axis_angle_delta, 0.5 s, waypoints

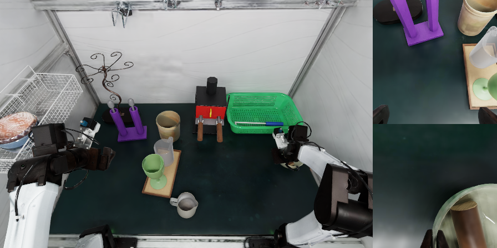R 355 -397 56, 43 -12 -89, 7 -98 16, 5. L 251 319 260, 66 -14 -74, -21 -98 -1, 94. Camera -78 14 792, 65 1 -76, 1 -100 -1

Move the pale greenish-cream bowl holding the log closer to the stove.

right position: -1.0 2.0 5.0; rotation: 0.04 0.35 0.94 8.7; gripper: 0.0
left position: 0.0 -0.1 0.1; rotation: -0.34 0.88 -0.32 0.4; gripper: 9.3
